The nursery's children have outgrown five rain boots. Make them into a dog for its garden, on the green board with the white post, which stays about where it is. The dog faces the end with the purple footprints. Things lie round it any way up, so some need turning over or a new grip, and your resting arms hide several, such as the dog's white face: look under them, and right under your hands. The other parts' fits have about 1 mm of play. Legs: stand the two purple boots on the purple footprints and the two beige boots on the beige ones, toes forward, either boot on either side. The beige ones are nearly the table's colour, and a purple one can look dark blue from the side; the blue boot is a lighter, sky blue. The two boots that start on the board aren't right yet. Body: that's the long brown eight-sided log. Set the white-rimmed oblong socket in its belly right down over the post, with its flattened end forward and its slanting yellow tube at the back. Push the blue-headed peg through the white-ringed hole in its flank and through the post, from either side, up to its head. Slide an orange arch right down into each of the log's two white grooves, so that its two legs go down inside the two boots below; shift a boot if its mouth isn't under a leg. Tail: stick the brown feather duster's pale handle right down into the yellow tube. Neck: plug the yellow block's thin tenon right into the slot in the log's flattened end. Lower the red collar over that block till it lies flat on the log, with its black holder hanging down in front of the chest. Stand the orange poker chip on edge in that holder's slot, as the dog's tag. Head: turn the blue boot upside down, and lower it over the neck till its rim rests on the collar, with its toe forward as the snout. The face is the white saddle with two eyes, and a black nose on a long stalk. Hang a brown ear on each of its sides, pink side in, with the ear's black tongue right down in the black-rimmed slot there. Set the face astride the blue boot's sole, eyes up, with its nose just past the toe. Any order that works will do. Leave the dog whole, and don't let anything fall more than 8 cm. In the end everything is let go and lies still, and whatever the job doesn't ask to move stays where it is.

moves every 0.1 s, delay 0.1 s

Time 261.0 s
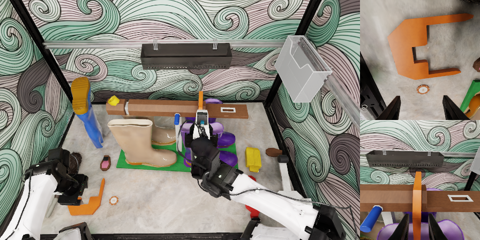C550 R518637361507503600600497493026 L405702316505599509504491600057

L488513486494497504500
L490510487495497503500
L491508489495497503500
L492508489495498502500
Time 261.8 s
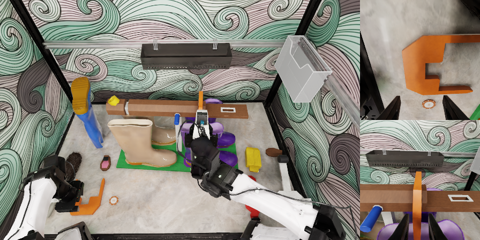C550 R518637361507503600600497493026 L400708312501600505496495600057

L497503492496500501500
L498503493496501501500
L499502493496501501500
L499502493496501501500
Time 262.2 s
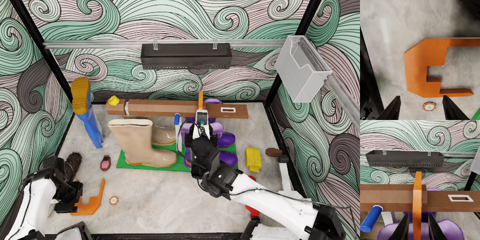C550 R518637361507503600600497493026 L399708311501600505495495600057

L499502492496501500500
L500502493496500500500
L500501494496500500500
L501501494496500500500
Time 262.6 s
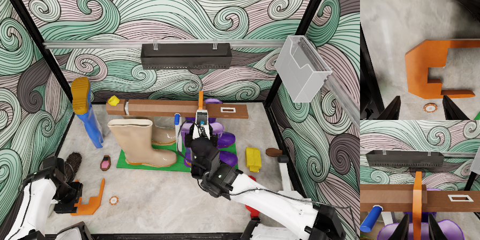C550 R518637361507503600600497493026 L399708311500600504496496600057

L501501496
L501500498
hold
hold
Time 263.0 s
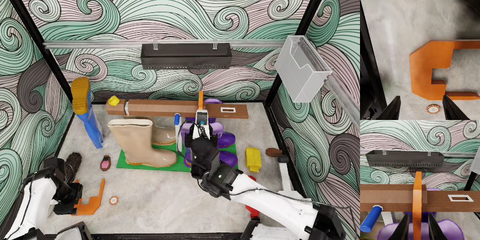C550 R518637361507503600600497493026 L399709309500600500496500600057

hold
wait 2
L500511501
L500523501
L500529502
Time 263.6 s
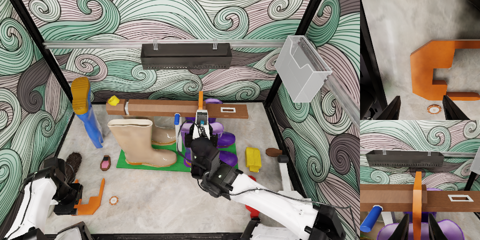C550 R518637361507503600600497493026 L399710309500600499496501600057

L499526505
L497517510505500501500
L497513510505500501500
L497511509504500501500
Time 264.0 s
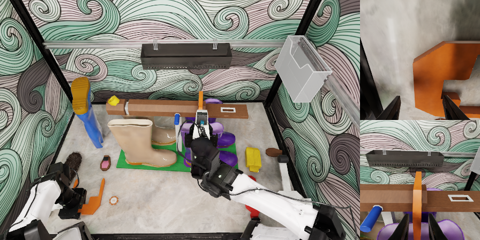C550 R518637361507503600600497493026 L400718308501600497496503600057

L498510507503500501500
L498511506503500501500
L498511505503500501500
L498509505
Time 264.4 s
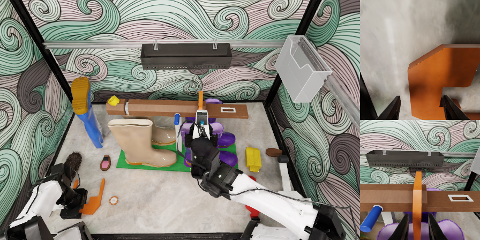C550 R518637361507503600600497493026 L399721308501600498496502600057

L498507505
L498505505
L499505504
L499504503502500500492
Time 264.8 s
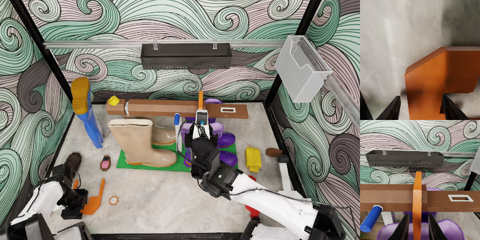C550 R518637361507503600600497493026 L399722309501600499496501600057

L499504503502500500492
L499503503502500500495
L500503503
L500502502
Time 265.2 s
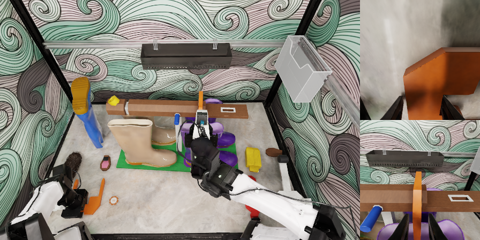C550 R518637361507503600600497493026 L399723309500600499496501600049

L500502502
L500502502501500500488
L500501502501500500488
L500500502501500500494
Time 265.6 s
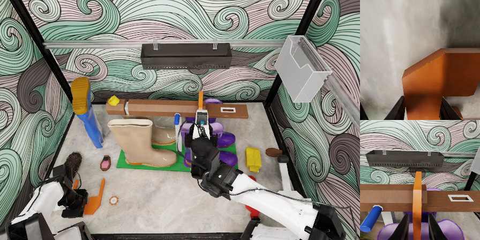C550 R518637361507503600600497493026 L399723309500600500496500600042

hold
hold
hold
L500500501500500500460
L500500501500500500460
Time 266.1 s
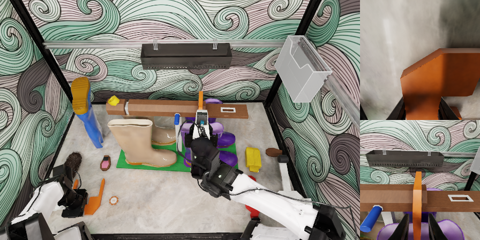C550 R518637361507503600600497493026 L399723309500600500496500600040

L500500501500500500461
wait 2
L500488500
L500475500
L500463500
L500455500
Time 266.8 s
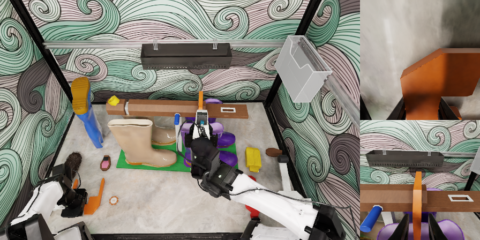C550 R518637361507503600600497493026 L399721310500600500496500600040

L502467496
L504481491497500498490
L504492490496500498490
L503493493
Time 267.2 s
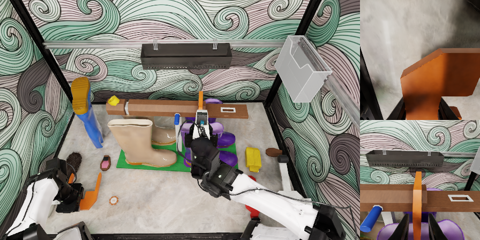C550 R518637361507503600600497493026 L398713311500600502496498600040

L502493497
L501493498
L500493499
L500495500
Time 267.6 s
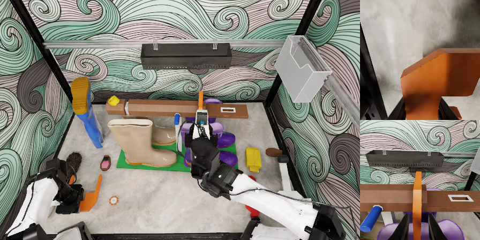C550 R518637361507503600600497493026 L399712309501600500496500600040

L500497500
hold
hold
hold
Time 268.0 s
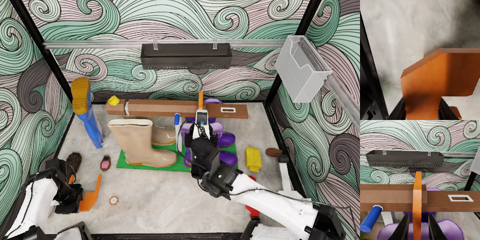C550 R518637361507503600600497493026 L399711309501600500496500600040

hold
R488501495502496496500 L499496508501505500490
R476502489504493491500 L499492514500509500490
R463507486506489487500 L499489521500515500490
R458513486507488484500 L500489524499518500490
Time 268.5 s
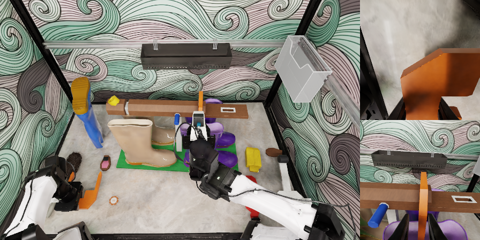C550 R513638359502501600600493498026 L399709312500600501501499600040

R468510490507491487500 L501492518499515500490
R469507490508490487500 L501492517498516501490
R466506490510489488500 L502491518498518501490
R470505491509490490500 L501493516498515501490
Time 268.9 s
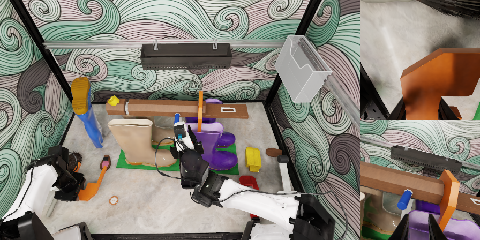C550 R502643356492497600597477507026 L399705320500600501517499599040

R466510490509488488500 L500493518498516501490
R465509489510487487500 L500493518497517502490
R470507489509489490500 L500494516497516502490
R467510488510488489500 L501493518498517502490
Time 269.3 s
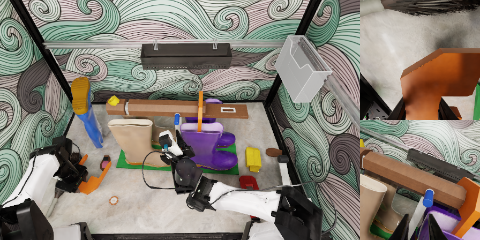C550 R492648353480493598591463516026 L400702327500600501533499595040

R465511487511487488500 L501493518497518502490
R470509489510489490500 L500495516497515502490
R468512487510488489500 L500496515498514503490
R466511486511487489500 L500497512497514503490
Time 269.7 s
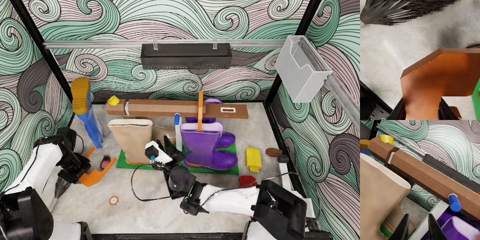C550 R482654351468490594583450523026 L401699334500600500547500588040

R470510487510488491500 L500497510497512503490
R468513486511487490505 L499500506498508502490
R466513485512487489505 L497502500498504502490
R470511485511488491500 L497503498498503502490
